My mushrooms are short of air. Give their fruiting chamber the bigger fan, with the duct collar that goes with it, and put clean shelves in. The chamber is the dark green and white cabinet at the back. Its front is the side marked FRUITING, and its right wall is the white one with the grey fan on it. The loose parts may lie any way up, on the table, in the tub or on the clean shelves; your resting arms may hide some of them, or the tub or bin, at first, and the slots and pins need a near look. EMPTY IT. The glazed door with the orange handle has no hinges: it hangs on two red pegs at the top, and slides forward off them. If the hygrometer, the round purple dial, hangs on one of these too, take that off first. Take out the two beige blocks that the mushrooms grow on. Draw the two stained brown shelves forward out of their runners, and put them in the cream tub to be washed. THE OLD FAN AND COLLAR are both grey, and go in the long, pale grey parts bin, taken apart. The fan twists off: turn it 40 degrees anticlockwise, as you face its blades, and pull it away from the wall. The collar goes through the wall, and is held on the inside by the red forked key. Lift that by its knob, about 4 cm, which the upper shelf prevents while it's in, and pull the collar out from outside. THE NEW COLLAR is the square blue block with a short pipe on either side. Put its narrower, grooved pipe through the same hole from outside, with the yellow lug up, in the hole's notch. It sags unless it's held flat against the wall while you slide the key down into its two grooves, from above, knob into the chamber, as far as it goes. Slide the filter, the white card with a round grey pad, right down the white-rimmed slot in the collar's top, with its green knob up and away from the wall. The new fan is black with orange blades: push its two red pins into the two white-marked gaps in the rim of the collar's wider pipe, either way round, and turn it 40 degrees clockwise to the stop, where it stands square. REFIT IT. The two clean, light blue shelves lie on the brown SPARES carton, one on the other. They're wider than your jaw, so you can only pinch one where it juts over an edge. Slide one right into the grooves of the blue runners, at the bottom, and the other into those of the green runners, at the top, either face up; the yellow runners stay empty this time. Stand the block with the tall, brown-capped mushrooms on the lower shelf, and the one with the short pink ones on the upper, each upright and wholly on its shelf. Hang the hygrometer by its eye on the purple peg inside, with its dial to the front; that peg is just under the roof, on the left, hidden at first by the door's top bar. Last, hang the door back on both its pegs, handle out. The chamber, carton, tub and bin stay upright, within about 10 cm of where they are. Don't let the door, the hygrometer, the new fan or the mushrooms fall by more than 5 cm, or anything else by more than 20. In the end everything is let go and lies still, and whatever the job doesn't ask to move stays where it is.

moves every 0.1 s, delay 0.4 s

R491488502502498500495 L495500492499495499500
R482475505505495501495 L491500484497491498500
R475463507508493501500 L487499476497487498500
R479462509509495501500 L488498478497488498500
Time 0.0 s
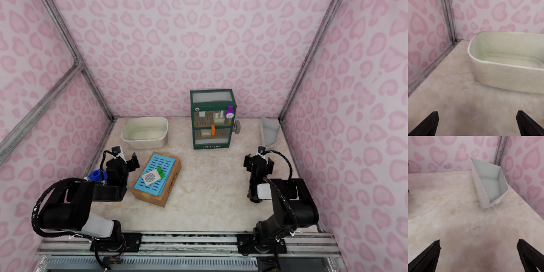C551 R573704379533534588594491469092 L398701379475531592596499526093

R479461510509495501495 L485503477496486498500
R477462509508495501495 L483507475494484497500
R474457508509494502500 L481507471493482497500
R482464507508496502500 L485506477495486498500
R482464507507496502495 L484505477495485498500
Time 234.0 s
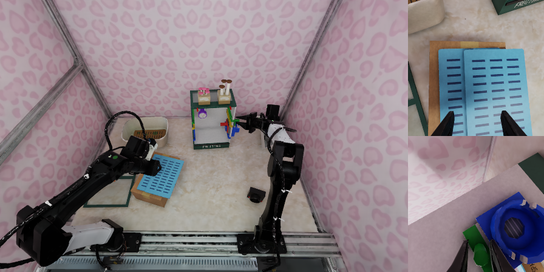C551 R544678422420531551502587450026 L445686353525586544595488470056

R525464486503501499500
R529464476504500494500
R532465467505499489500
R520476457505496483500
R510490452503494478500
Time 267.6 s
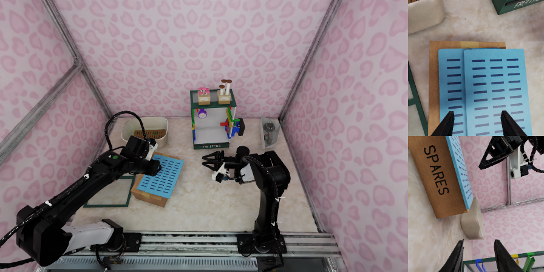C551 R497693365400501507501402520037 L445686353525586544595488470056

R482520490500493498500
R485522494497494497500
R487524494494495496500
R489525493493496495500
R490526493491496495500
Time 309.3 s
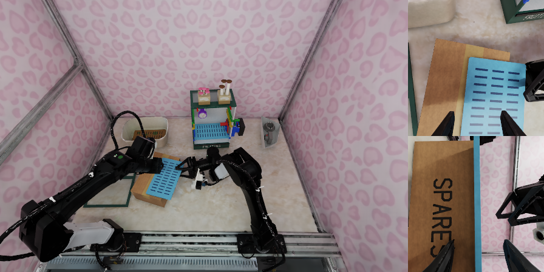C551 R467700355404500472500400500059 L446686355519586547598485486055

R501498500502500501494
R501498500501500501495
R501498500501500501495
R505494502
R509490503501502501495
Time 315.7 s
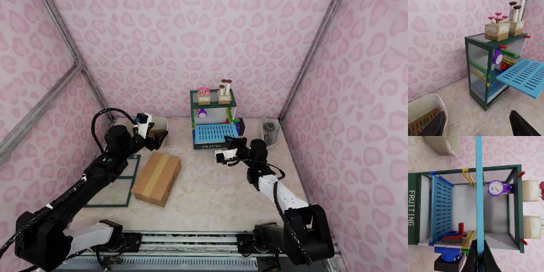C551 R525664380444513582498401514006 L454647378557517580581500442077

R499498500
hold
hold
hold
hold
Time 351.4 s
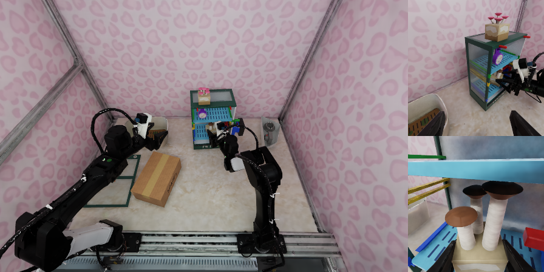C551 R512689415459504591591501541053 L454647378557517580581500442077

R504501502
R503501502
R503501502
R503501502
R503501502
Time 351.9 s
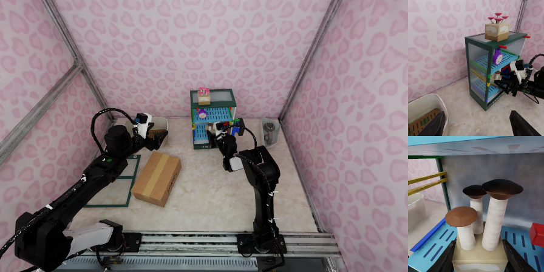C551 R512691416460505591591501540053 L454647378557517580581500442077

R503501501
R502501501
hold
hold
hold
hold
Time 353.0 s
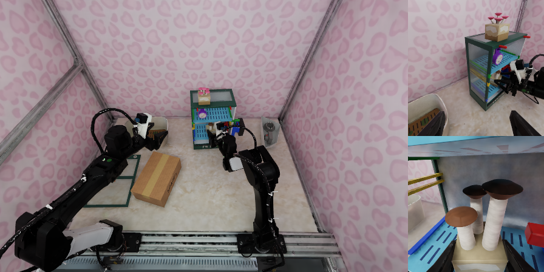C551 R512691417462505592592502538054 L454647378557517581582500443077

L520475519507480495500
L529471520508479494500
L522476514507484495500
L517479515506481495500
L520479516506479495500
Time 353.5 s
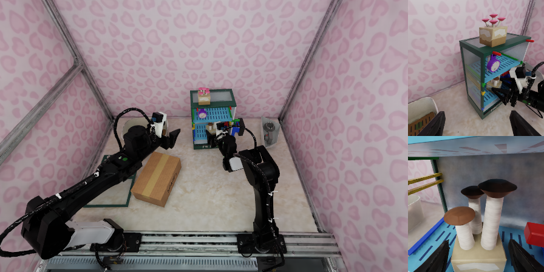C551 R513691417462505593593502538071 L467646381547516587588502452077

L528478518506478494500
L534484516505479495500
L531487517504477496500
L526488516504478497500
R505496494 L526488517504478497500
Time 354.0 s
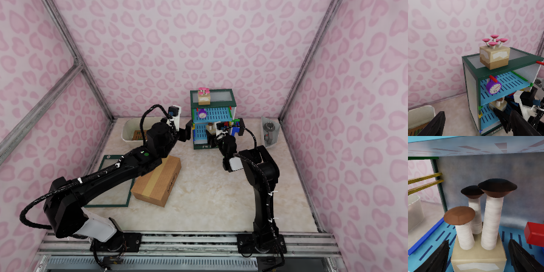C551 R513692417462505593593502538071 L481639386530508595595503470077

R511491488 L526490518503478498500
R514489484501500500500 L524492518503480499500
R514486476502497500500 L511500525501486501500
R515483473503495501500 L499507532498491504500
R513483475503494501500 L495509532497495505500
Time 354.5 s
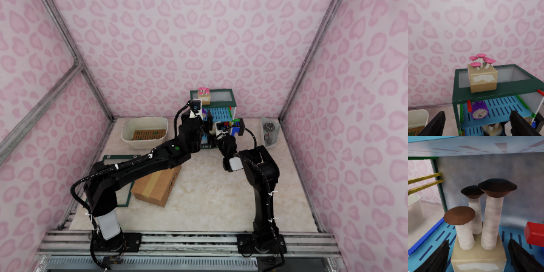C551 R513692417462505592593502538071 L497633393507501600600499493077

R517485471503493500500 L494509524497497505500
R521486466503491500500 L498513512496499506500
R519488468503491500500 L506514503496501506500
R521486469504491499500 L508513502497501505500
R522485468504491499500 L508512502497501505500
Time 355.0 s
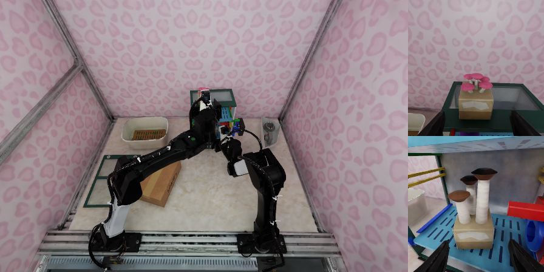C551 R518692409460507591592502540071 L500629403492497600600494508077

R523487467503492499500 L508512502497501505500
R528485471503494499500 L506511502497501505500
R529485474502496498500 L504507501498501503500
R534488474500497498500 L502502500
R522493479499497498500
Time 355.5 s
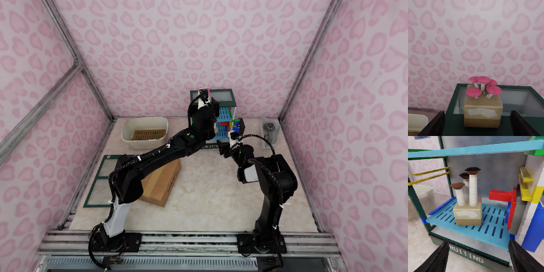C551 R528691399454507589589503546071 L499630405491497600599495509077

R522498481497498498500 L501498500
R525502480495499498500
R533502478494500497500
R525502482495500498500
R522503482495499498500
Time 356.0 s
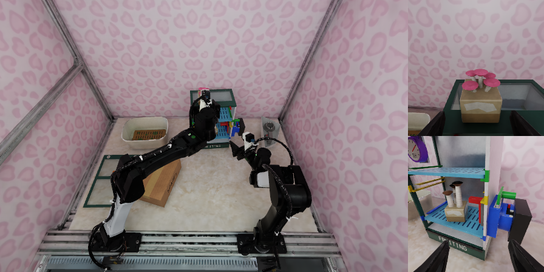C551 R542683392455502589589501545071 L500633406491499600600499509077

R524506481494498499500
R531504479494499499500
R524503482495499499500
R515504483494498499500
R511506485494497500500
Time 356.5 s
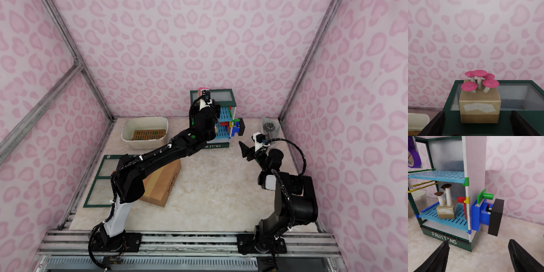C551 R554680388458503591591500542071 L500632406491499600600499509077

R512505486495498500500
R513503487496499500500
R509502489496498500500
R506500490497498500500
R505500491497498500500
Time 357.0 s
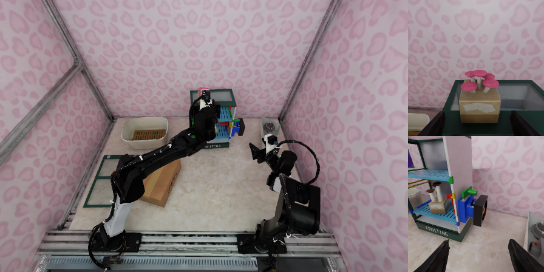C551 R566678384461505592592500539071 L500632406491499600600499509077

R505499492498498500500
R506498493
R506497493
R503497494
R500498494
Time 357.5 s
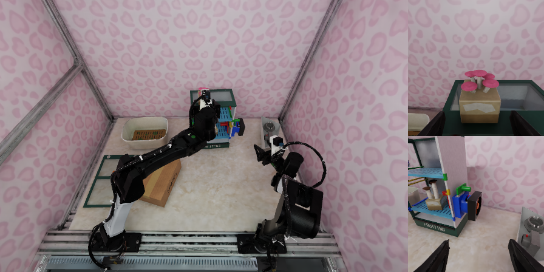C551 R570678382462507592592501538071 L500632406491499600600499509077

R498499495
R498499495
R498499495
R499499496
R499499496
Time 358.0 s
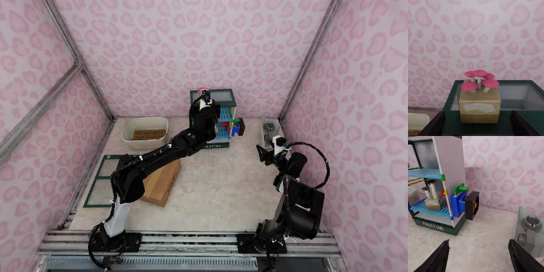C551 R573678381462507592592501538071 L500632406491499600600499509077

R499501498
R499502499
hold
hold
hold
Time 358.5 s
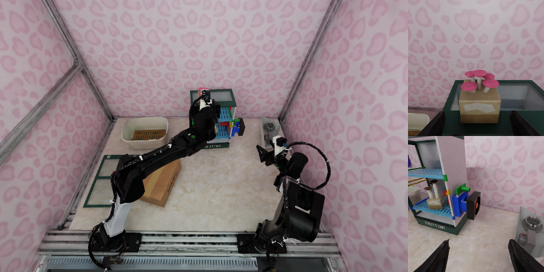C551 R572677380461508592592501539071 L500632406491499600600499509077

hold
L500500507
L500500513
L501501513
L500506514
L498509515498500503500
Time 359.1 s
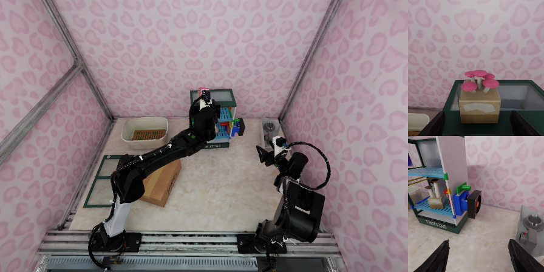C551 R572678380460509591592501540071 L500632406491499600600499509077

L498508515498500503500
L498508514498501503500
L499507512498501503500
L498507512498500503500
L498507512498500502500
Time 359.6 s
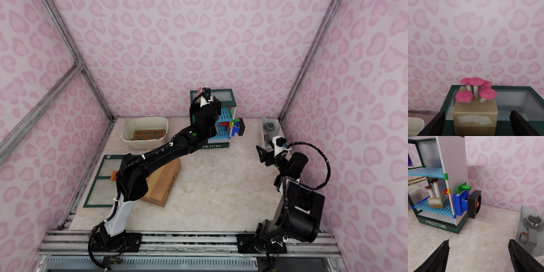C551 R572678380460509591592501540071 L501631409492497600600497508077

L498508511497500503500
L498508508497500503500
L499508506497500503500
L499508504497500503500
L499508504498500502500
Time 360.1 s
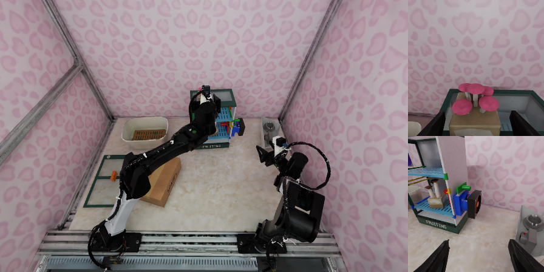C551 R572678380460509591592501540071 L501631412492497600600496507077

L499508504498500502500
L499507504
L499506503
L499504502
hold
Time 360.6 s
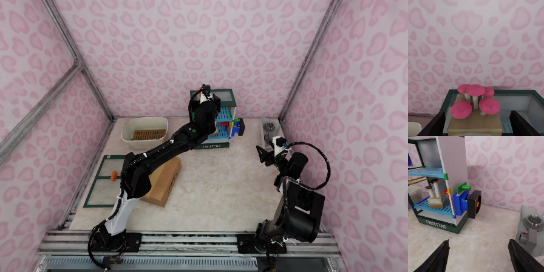C551 R572678380460509591592501540071 L501631413493498600600497507077

hold
hold
hold
hold
hold
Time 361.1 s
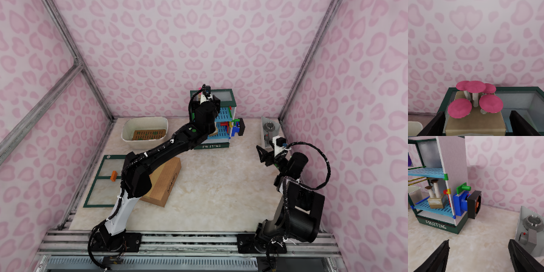C551 R572677380460508591592501540071 L501633414493499600600499507077

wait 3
L500499499500500500460
L500499499500500500460
L500499499500500500460
L500499499500500500460
L500499499500500500460
L500499499500500500460
L500494499
L500489499
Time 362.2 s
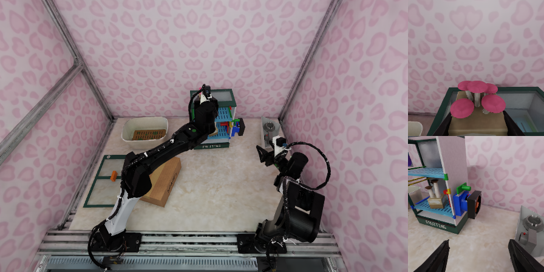C551 R572677380460508591592501540071 L501633414493499600600499507054

L499484499
L500480499
L501487500
L501496501
L502503502
L503504502
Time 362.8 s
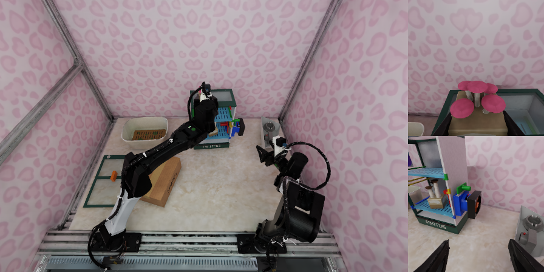C551 R572677380460508591592501540071 L500630414493499600600499507054

L502502502
L502500501
L501498500
L500496500
L500496499
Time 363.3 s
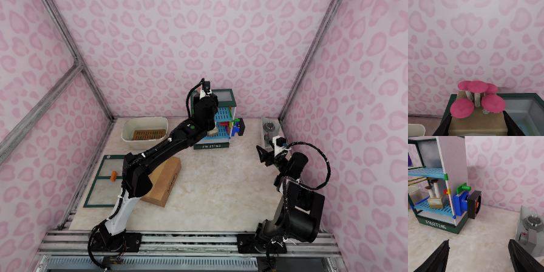C551 R572677380460508591592501540071 L500628414493500600600500507054

L500498500
hold
hold
L503501485
L506502470
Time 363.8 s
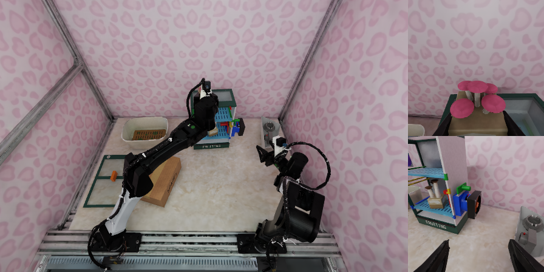C551 R572677380460508591592501540071 L501628414493499600600500507054

L504501471
L501485461502500497490
L500483455
L498486449
L499489447
L497489461502499498490
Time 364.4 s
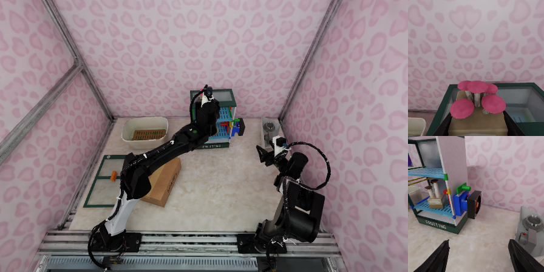C551 R572677380460508591592501540071 L503633410493501600600501507054

L502500476502500498490
L507510486502501498490
L510518489502502498490
L517524489502503498490
L523529489502505498490
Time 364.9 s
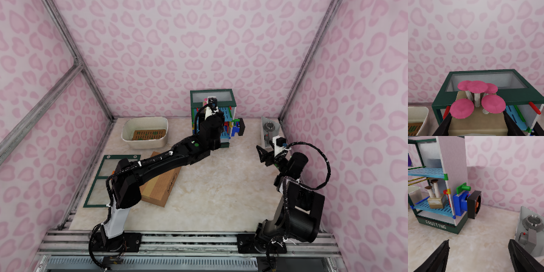C551 R572677380460508591592501540071 L507634394496501600600501504054

L527534490501505499490
L528541492501505501490
L527540494501506501490
L524535495501506501490
L519524495501505500490
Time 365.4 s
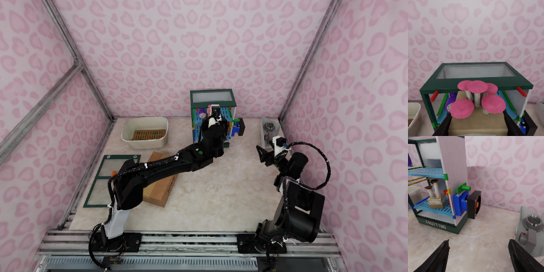C551 R572677380460508591592501540071 L512641391499500600600498501054

L511512501501503500490
L505505507
L502501510
L503498510
L500496511
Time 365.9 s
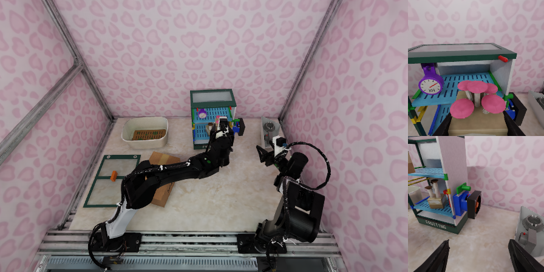C551 R572677380460508591592501540071 L520655390504500600600499496054

L498497512
L498499511
L499501510
L500502509
L501503506
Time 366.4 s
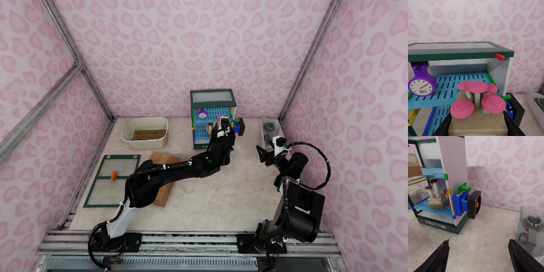C551 R572677380460508591592501540071 L522656393506499600600498494054

L501503503
L501502501
L501502501
hold
hold
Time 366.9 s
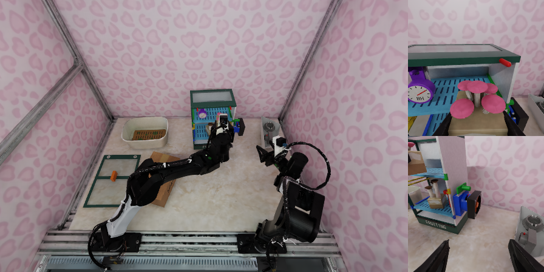C551 R572677380460508591592501540071 L521655396506499600600498494054

L500502504
L498502506500500502490
L497502508
L496502509500499502490
L497501509
L498500508
L499500508
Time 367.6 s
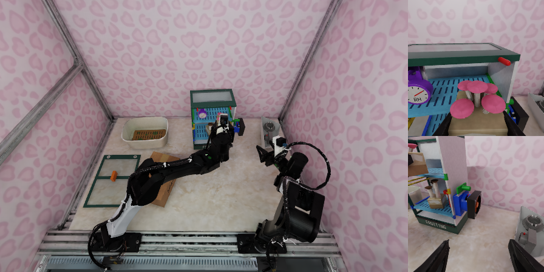C551 R572677380460508591592501540071 L522656397507499600600498493054

L499500508
L499500508
L498500508
L498500509
L499500508
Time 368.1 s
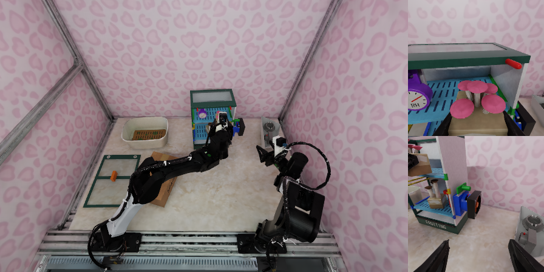C551 R572677380460508591592501540071 L521656401506499600600499494054

L499500509
L499501509
L499500508
L499500508501500502490
L498500508
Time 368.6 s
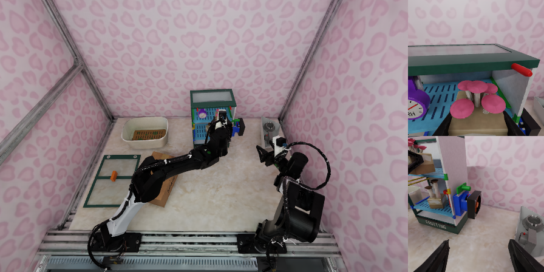C551 R572677380460508591592501540071 L521656404506499600600499494054

L499500508
L499499508
L499497509
L498497508
L498498508
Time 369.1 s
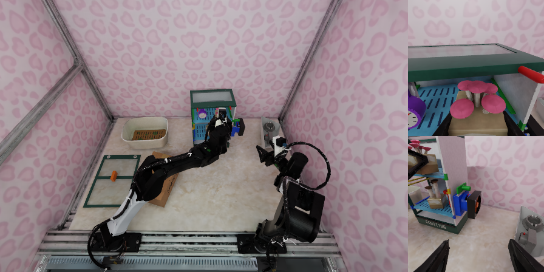C551 R572677380460508591592501540071 L520657407506499600600500494054

L498500508
L499500508
L499501508
L499500509
L499499508
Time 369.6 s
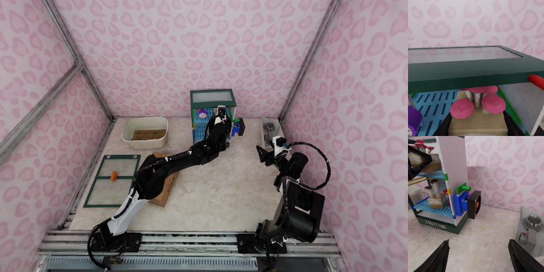C551 R572677380460508591592501540071 L520656410506498600600500494054

L498499509
L498499509
L499500508
L499501508
L499503508
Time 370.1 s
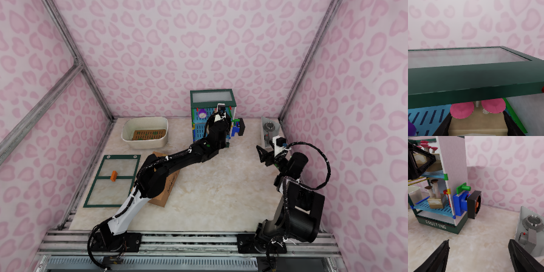C551 R572677380460508591592501540071 L520656414506499600600500494054

L499503507
L499505506
L499506504
L499505503
L499502502
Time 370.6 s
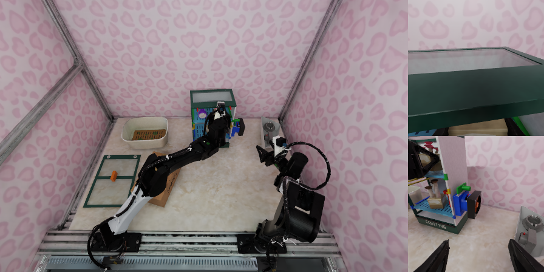C551 R572677380460508591592501540071 L520657417506499600600500494054

L499502501
L499502501
L499502501
L499502501
L499502501
L499502501
L500502500
hold
L500502500
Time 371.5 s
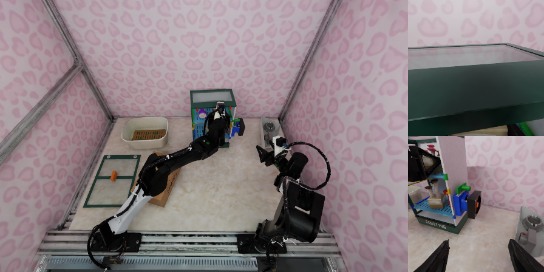C551 R572677380460508591592501540071 L519658418506499600600501494054

hold
hold
hold
hold
hold
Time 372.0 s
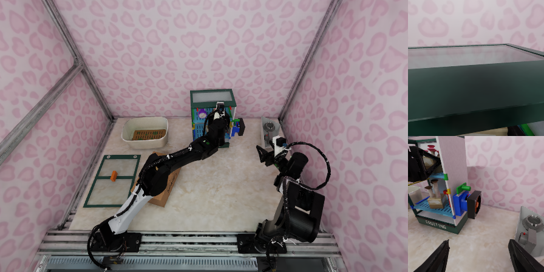C551 R572677380460508591592501540071 L519658418506498600600500494054

hold
hold
L500501500500500500516
L500501500500500500516
L500502500499500500514
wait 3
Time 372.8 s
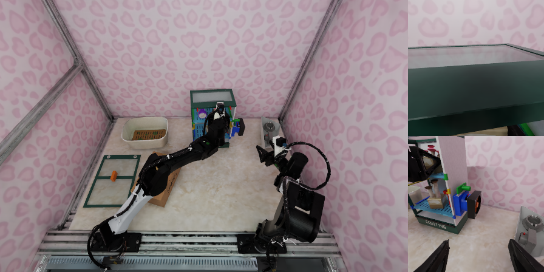C551 R572677380460508591592501540071 L519658418506498600600500494061

L501489488500500499500
L502476477502500498500
L502475468502500497500
L499470463502500496500
L499467455503500494500
L497464451505499492500
L495461462506498491500
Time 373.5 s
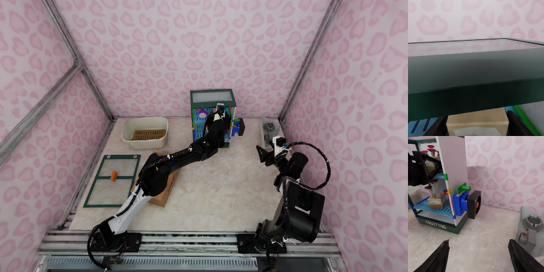C551 R572677380460508591592501540071 L519661417506500600600503494068

L488464463504498491500
L481471462500497493500
L480474467499497494500
L470474478497497493500
L463482485494497493500
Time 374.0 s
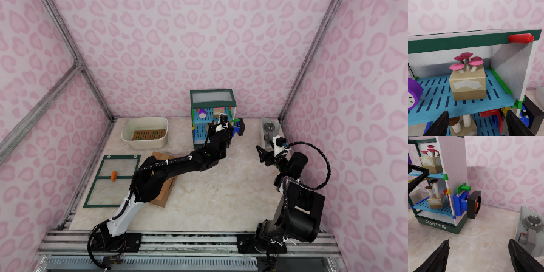C551 R572677380460508591592501540071 L521662402508502600599505491068

L455493488490498495500
L463492491491498495500
L461495492490499496496
L460499489488499497500
L456504484486500498500
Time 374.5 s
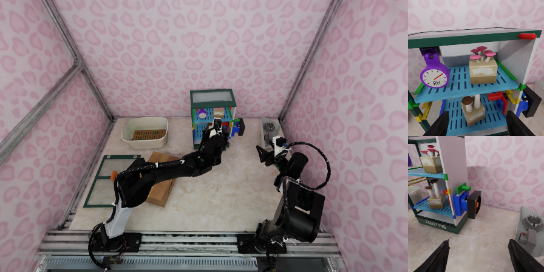C551 R572677380460508591592501540071 L513662393507508599600503493068

L467498487490500497500
L466499487490500497500
L465503486488500497500
L457508484486500499500
L466501487489500498500
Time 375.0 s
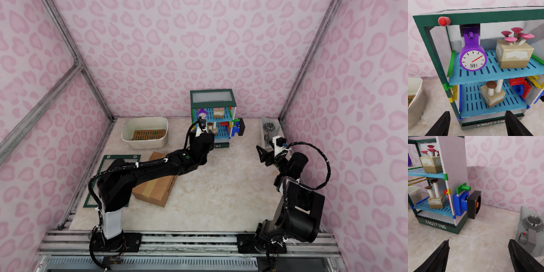C551 R572677380460508591592501540071 L497665391505523597600502495065

L466501486489500498494
L466504484488500498494
L458509482486500499500
L466504485489499499500
L467503485489500498500
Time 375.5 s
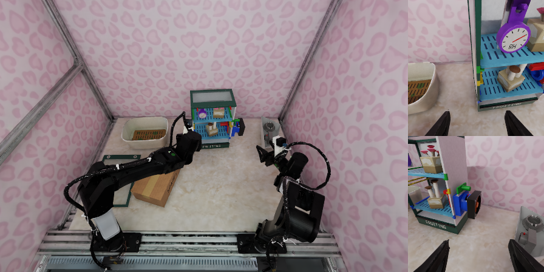C551 R572677380460508591592501540071 L484669388504537593600501495064

L466505484488500498500
L458510482486500499500
L467504484489500499500
L469504483489501499495
L468506482488501499495
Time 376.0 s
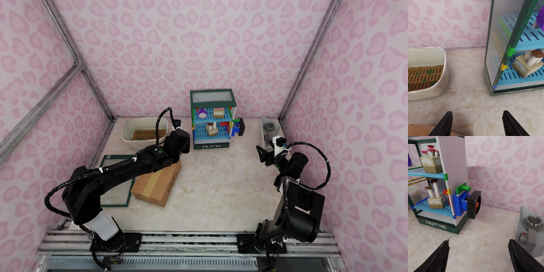C551 R572677380460508591592501540071 L471673385504551586600500495060

L460510481486500500500
L468506483489500500500
L470506482489502501500
L468508481487503501500
L460510480485502501500
